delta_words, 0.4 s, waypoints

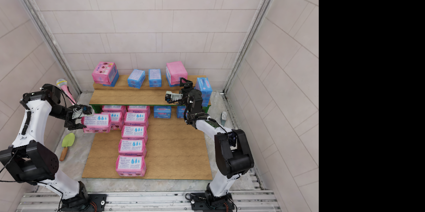R 122 585 631, -22 3 97, 1 100 -3, 92. L -375 634 428, 46 86 23, -9 -21 97, 69. Camera 860, -1 77 64, 100 1 0

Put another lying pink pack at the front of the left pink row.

R right 0 tipaway 0 open 1 L right 15 down 81 away 5 tipnear 12 cw 8 tipright 16 close 41
